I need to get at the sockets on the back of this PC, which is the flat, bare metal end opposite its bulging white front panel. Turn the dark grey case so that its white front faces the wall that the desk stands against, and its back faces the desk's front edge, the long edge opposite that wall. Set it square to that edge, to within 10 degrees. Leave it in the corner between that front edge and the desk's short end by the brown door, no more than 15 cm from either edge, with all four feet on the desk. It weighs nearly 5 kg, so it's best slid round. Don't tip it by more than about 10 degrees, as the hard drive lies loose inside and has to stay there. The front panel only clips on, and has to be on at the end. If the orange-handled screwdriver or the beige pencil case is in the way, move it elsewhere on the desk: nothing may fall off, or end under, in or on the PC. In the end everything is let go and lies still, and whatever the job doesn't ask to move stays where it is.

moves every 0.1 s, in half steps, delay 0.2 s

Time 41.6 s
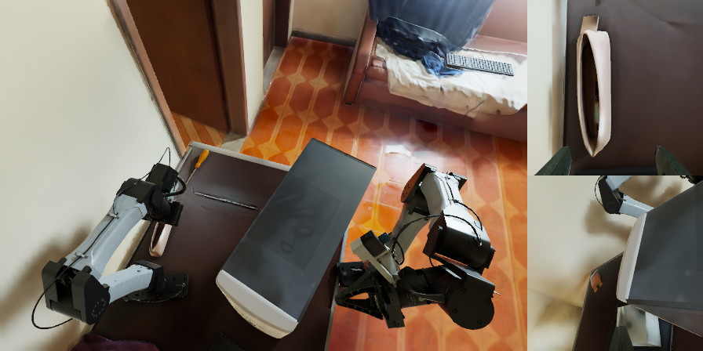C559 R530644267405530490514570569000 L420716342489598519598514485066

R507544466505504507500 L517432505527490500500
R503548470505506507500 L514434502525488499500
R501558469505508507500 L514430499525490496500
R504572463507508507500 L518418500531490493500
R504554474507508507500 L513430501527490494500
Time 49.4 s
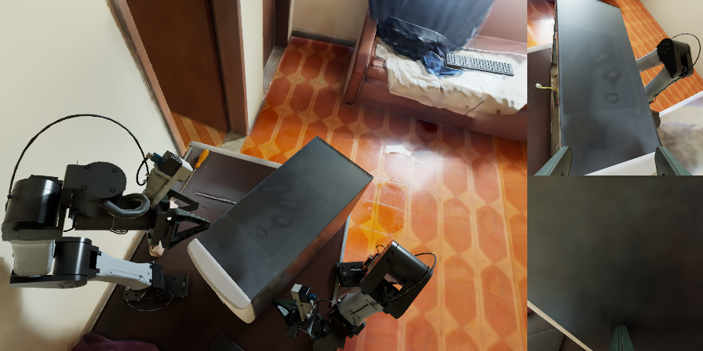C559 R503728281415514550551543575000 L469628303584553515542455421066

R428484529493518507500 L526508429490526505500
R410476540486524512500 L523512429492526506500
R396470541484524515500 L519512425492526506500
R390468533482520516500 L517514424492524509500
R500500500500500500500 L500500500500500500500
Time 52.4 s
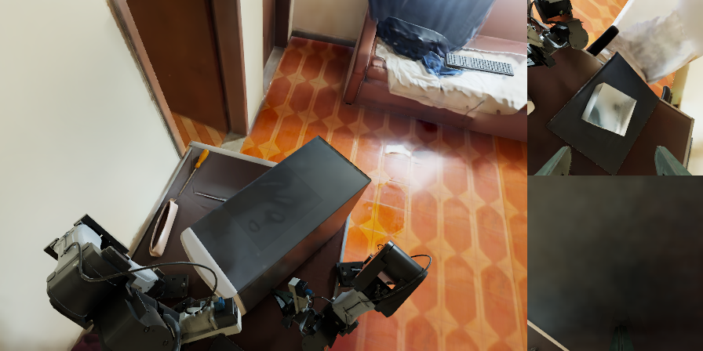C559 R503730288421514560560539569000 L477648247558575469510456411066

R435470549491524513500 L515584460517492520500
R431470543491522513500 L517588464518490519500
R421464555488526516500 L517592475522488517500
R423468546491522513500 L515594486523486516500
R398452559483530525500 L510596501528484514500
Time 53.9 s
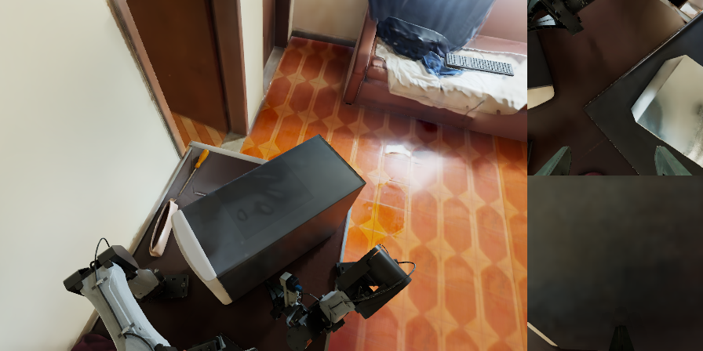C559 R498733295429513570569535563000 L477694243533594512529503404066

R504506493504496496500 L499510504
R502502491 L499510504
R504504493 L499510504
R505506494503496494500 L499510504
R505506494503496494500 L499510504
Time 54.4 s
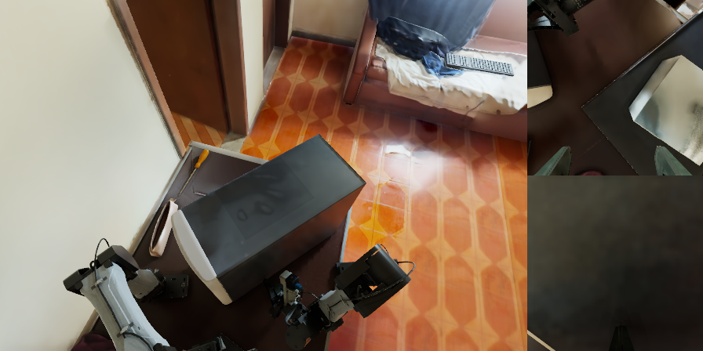C559 R498732296430513571569537562000 L477693243534594511528501404066

R503504494 L500506503
R501502496 L500502503
hold
hold
hold
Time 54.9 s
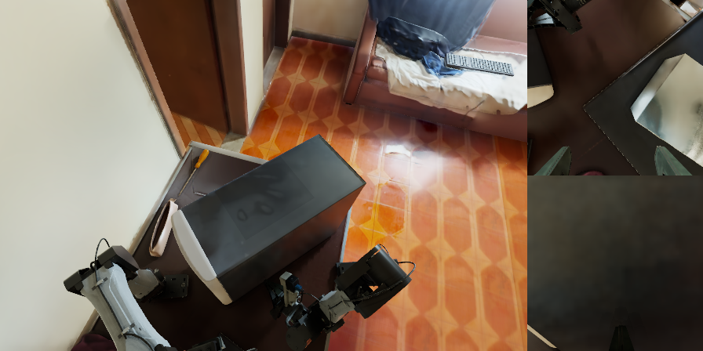C559 R498733295430513570570534563000 L476694243533594512528502404066

hold
hold
R488490478
R477480460499494501500
R448460445491492510500
R429448444491492510500
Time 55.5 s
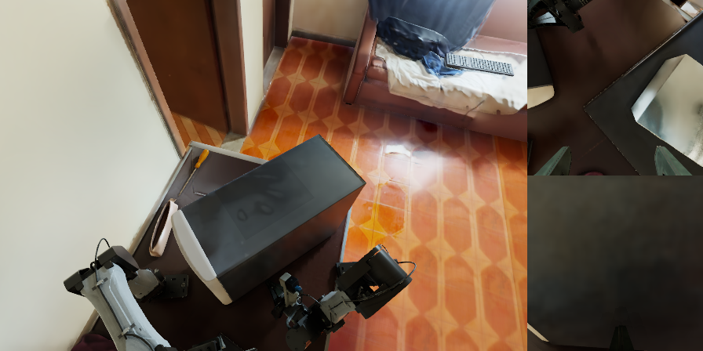C559 R499734295430514570570529565000 L477694243533594512528502404066

R432454453495492506500
R440462462496492502500
R458474475
R465480482
R469482502
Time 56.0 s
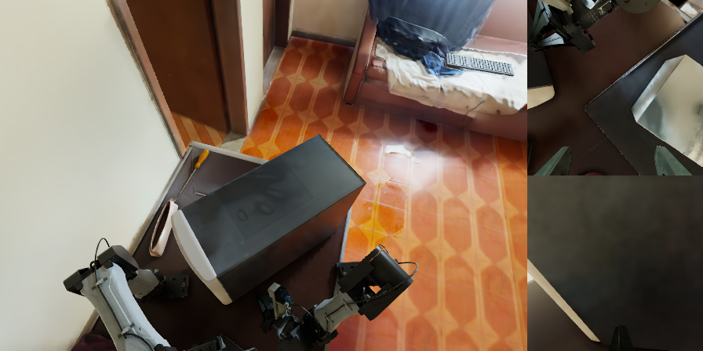C559 R489727286426514565566535567000 L477694243533594512528502404066

R467482519499502504500
R470476527497508506500
R479478535499512504500
R481472536496516507500
R479462538494518513500
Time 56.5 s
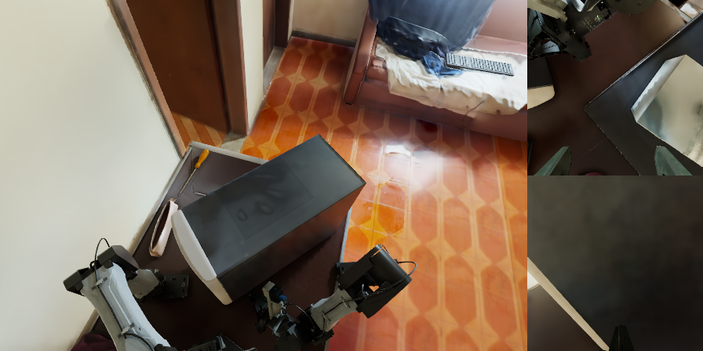C559 R486725287426514566566536566000 L477694243533594512528502404066

R475460537494516516500
R471462536492516517500
R461464546492518517500
R452466556495520514500
R445468564495522514500
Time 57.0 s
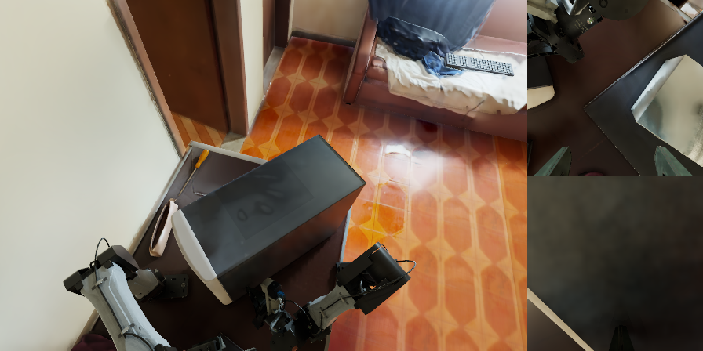C559 R485724289427514567567537565000 L477694243533594512528502404066

R439468571495522514500
R431466583495526517500
R425466586495526517500
R408458608493534523500
R500500500500500500500
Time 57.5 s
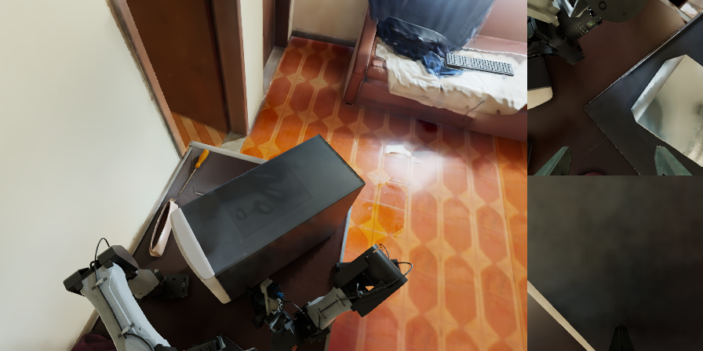C559 R484724289428512568567539564000 L477694243533594512528502404066

R500500500500500500500
R499502504
R504504496
hold
hold
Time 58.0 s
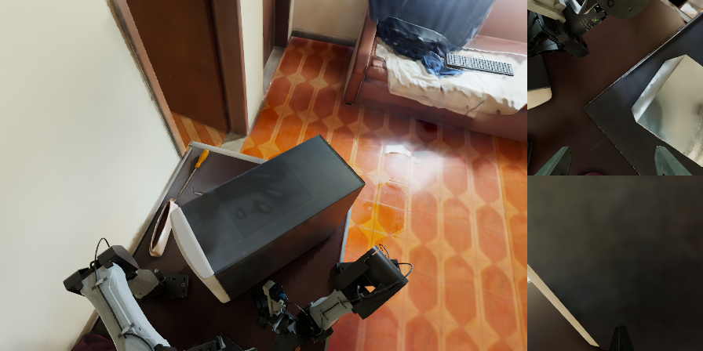C559 R487727288426514566567533567000 L477694243533594512528502404066

hold
R503500494 L502510510506496500460
R505500491 L502520518513492498460
R517490478500498500500 L503538538525482496460
R527478470497496503500 L506550554536474492473
R549442461497488506540 L510562576550468486489
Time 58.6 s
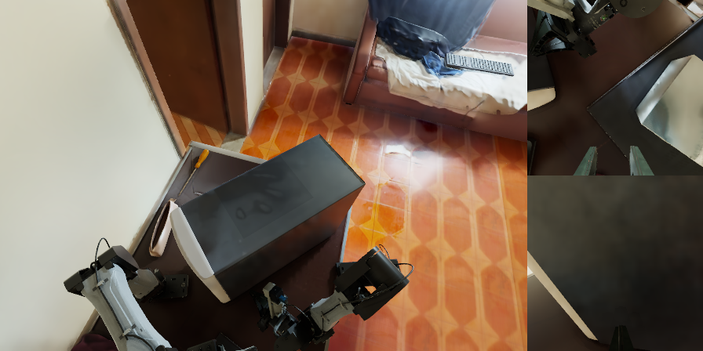C559 R488729287426515566567528569000 L476696245533593516530506405019

R569416460499480507540 L512570591563466481500
R582400466506472508540 L514568598571468472500
R582398474512468505540 L516556598573472466500
R574416483524470497540 L519542595573482458500
R564428485529474494524 L520534591571490451500
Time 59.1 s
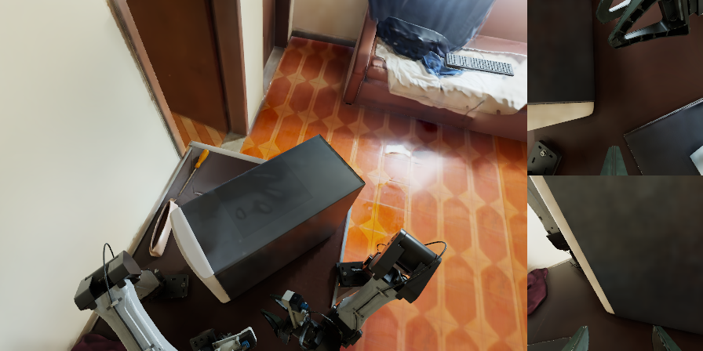C559 R503714277414514549551530581069 L476711262535575556548537421000

R549448488531480493508 L524534584569500444500
R539456489529484494500 L528538574566510441500
R527470494524492495500 L529550561550510445500
R518480498520496496500 L531560549530508449500
R508490500513500498500 L526556534511500461500
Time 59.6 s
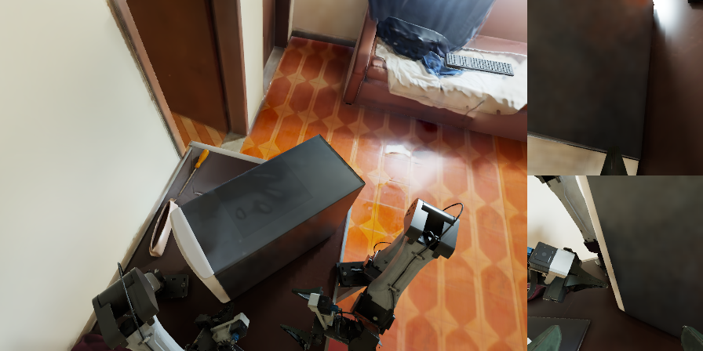C559 R513702273407510536537519591092 L476720279547536581560555441000

R504492501507502501500 L521550527502494474500
R502496504 L514538518496492486500
R502498504 L508530515498492493500
R502500504 L503520511501494499500
R502498504 L502516510
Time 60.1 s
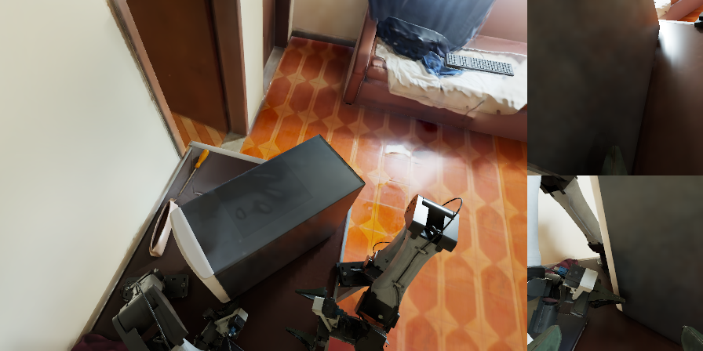C559 R514700272406509534535514593092 L480730284552522583571544444000

L502510507
L502510507
L502510507
L502510507
L503508506
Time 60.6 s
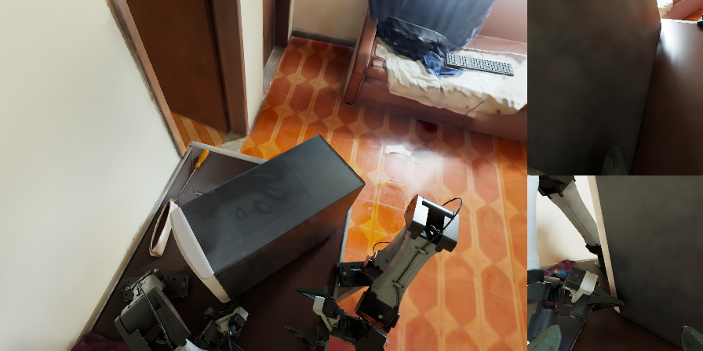C559 R514700273407508535536513592092 L480732285551521583572543445000

L503504503
hold
hold
hold
hold
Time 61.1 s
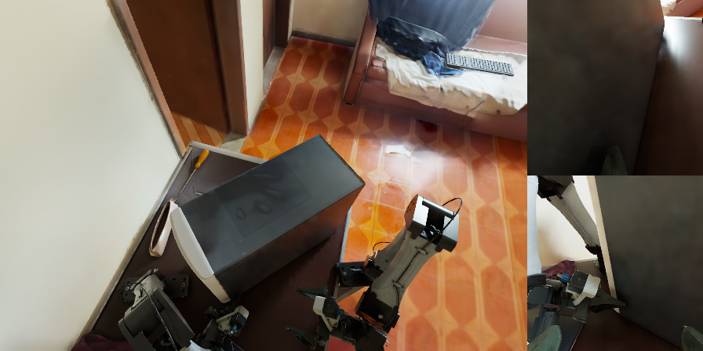C559 R514700273407508536536512592092 L480733286550521584572544446000

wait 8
L500504497488502492500
L496506502478504486500
L480500525488500495500
L470488545502496510500
L465494557509492517500
L462496563512490519500
L453498579518486525500
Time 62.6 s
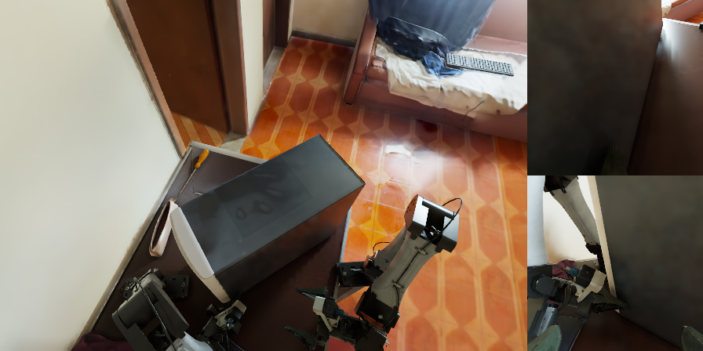C559 R514700273407508536536512592092 L480734287553525581575531442000

L445496593521482530500
L439496604524478533500
L432496614527474538500
L429498611527476538500
L420496627529474540500
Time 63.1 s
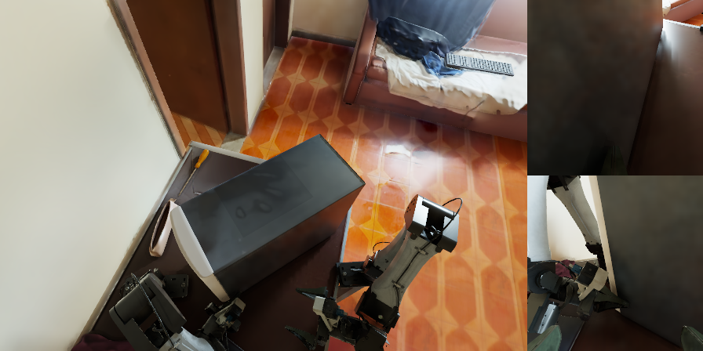C559 R514700273407508536536512592092 L480734288553525581575530442000

L418494620526478537500
L416494626528476541500
L413490621525480538500
L395486653529474545500
L500500500500500500500
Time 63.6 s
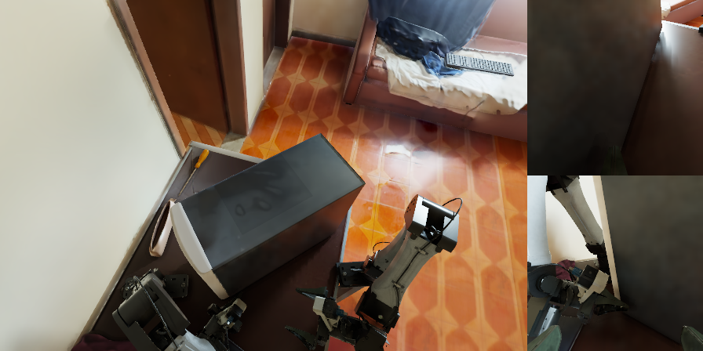C559 R514700273407508536536512592092 L480735289553524582576530442000

L500500500500500500500
hold
L506496481
L501498490
L498498493
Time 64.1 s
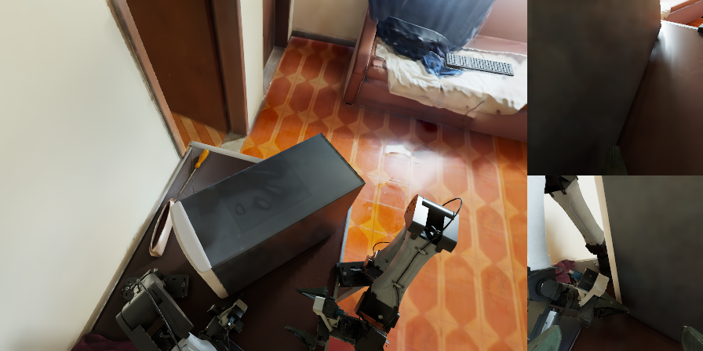C559 R514700273407508536536512592092 L482736287553523581576528442000

L500498494
hold
hold
hold
L492494500500502506500
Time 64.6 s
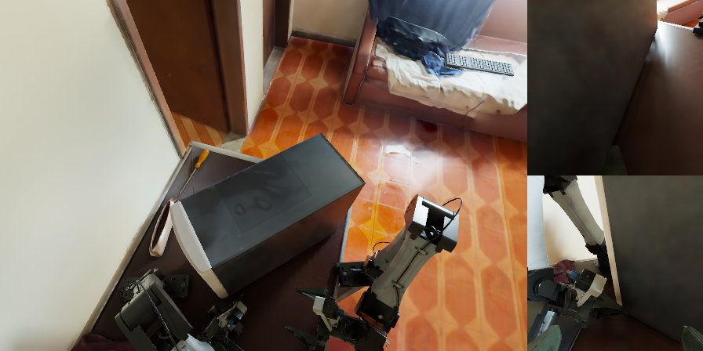C559 R514700273407508536536512592092 L482736286554523581576528441000

L479490505501502511500
L465484512501502517500
L454482521501500523500
L456488533504498520500
L461494543507494517500
L466494550512494516500
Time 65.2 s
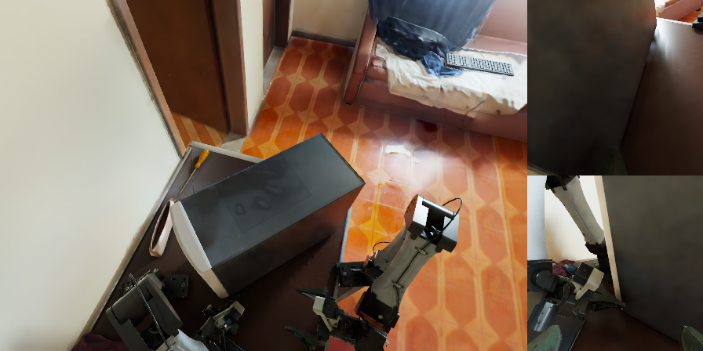C559 R514700273407508536536512592092 L478734286555526579572533439000

L467492551515494513500
L466490558516492515500
L464486564521490516500
L461486567521490516500
L457484572519490517500
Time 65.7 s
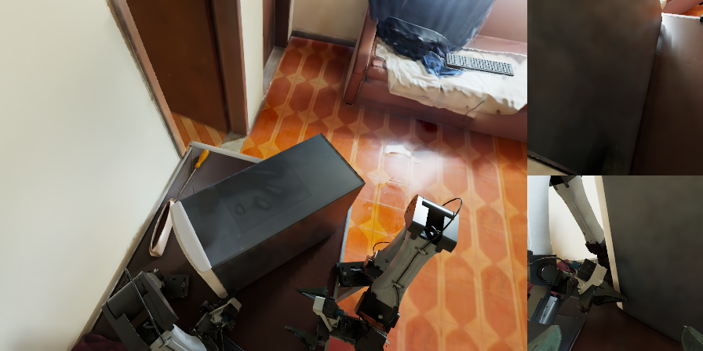C559 R514700273407508536536512592092 L476733288554527580571536439000

L454484575519490517500
L452484578521490519500
L450488579522488520500
L447488579522488520500
L446490581521486522500
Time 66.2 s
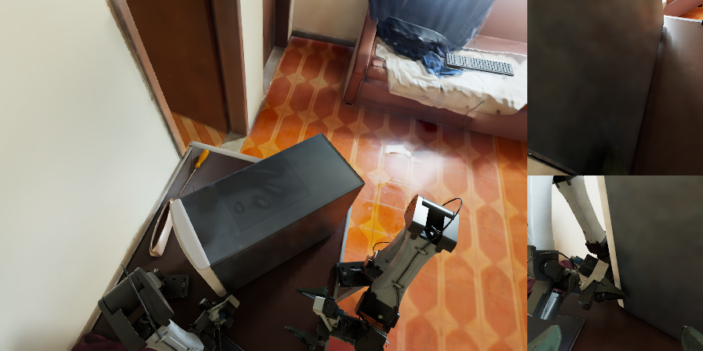C559 R514700273407508536536512592092 L475732290555526579571535439000

L445490582519486520500
L440488594520482523500
L438486590517484520500
L439490588520484523500
L441494584520484523500
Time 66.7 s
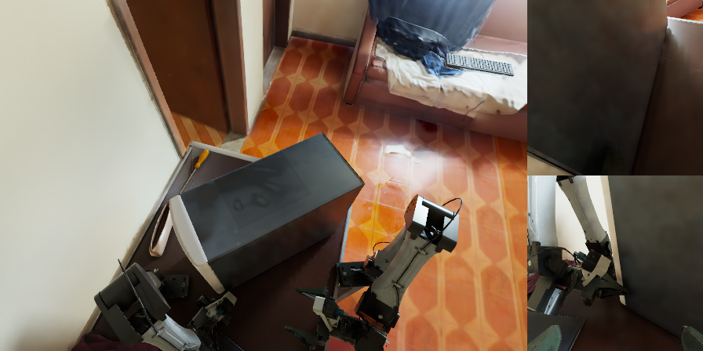C559 R514700273407508536536512592092 L473730292555526579572534439000

L445496579520484523500
L445498579520482523500
L445498577518482525500
L443498578517482523500
L440496581517482523500
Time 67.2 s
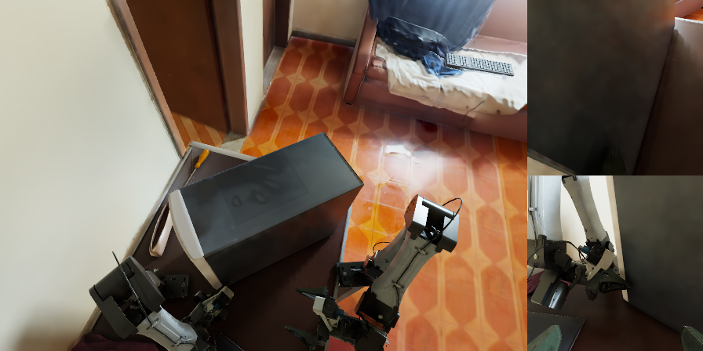C559 R514700273407508536536512592092 L471729294554526580572534440000

L443498578518482525500
L445498577518482525500
L439498585521480527500
L439496582518482525500
L427496601520478526500
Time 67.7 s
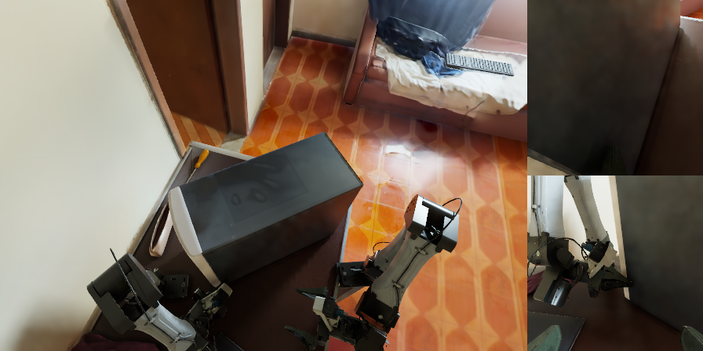C559 R514700273407508536536512592092 L470729295553527580573533440000

L430494593515480522500
L436498583521482524500
L440500575521484524500
L432498590521480524500
L434498583517482520500
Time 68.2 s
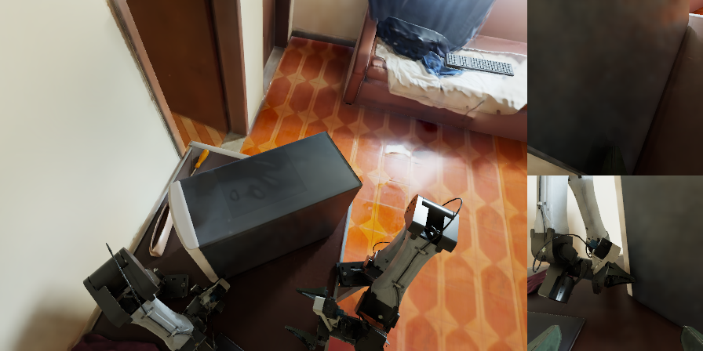C559 R514700273407508536536512592092 L467728299551528582574535442000

L435498581520482523500
L439502574518484525500
L441502571518484525500
L439502571518484525500
L439502571520484523500
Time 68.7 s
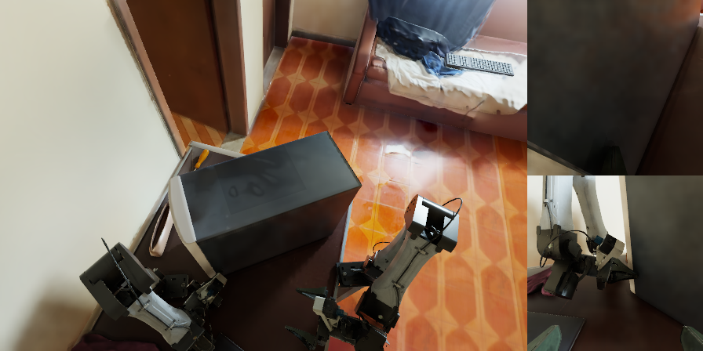C559 R514700273407508536536512592092 L465727302549528582575534444000

L439502571520484523500
L440502570520484523500
L440502570518484525500
L440502570517484523500
L434508573514480523500
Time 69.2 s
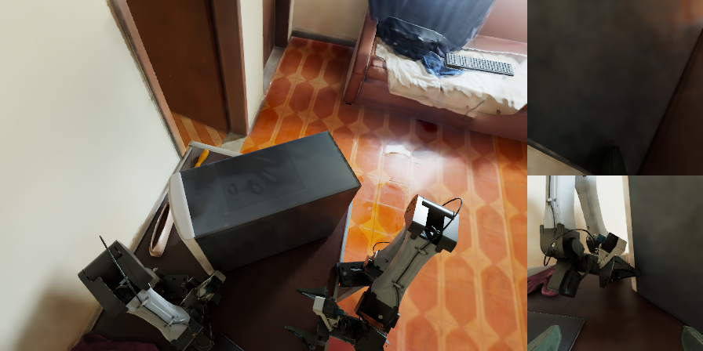C559 R514700273407508536536512592092 L464727304548527583575536445000

L438510563508482521500
L445516552507482522500
L445516552508482524500
L445516552508482524500
L443516554508484524500
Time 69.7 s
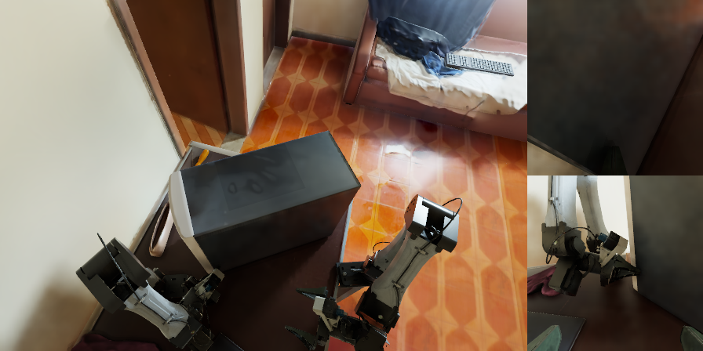C559 R514700273407508536536512592092 L463727305548528583576534445000

L443516554508484524500
L442516555508482524500
L500500500500500500500
hold
L496502504
L495502506
L495502506
L495502506
L495502506
L495502506
L496502504
L496502504
L496502504
L496502504
L496502504
L496502504
L496502504
L496502504
L504516496496496502500
L510532492490494499500
L514544491484492497500
L515546489481492497500
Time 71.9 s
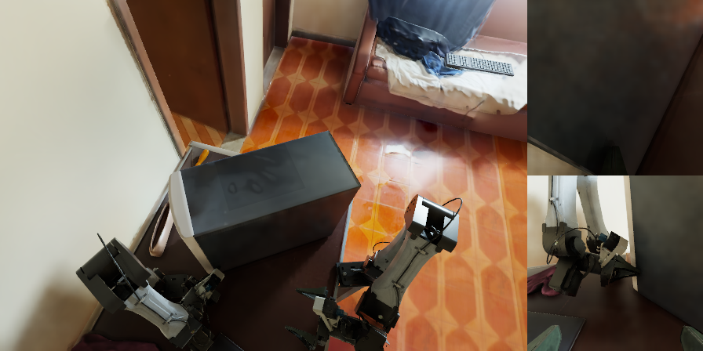C559 R514700273407508536536512592092 L464728305548528583577533445000

L504524504493496502500
L493504520504498504500
L489488527513500504500
L486478533519500503500
L482472541524500503500
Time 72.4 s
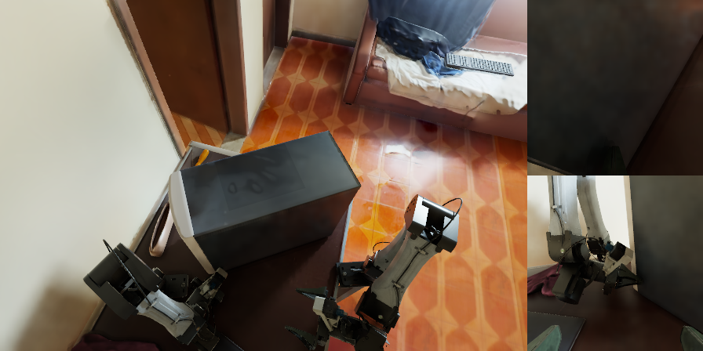C559 R514700273407508536536512592092 L465734306545532583579529446000

L483466546529498504500
L480466549530498506500
L477464552531496504500
L477464552530496506500
L475464558530494506500
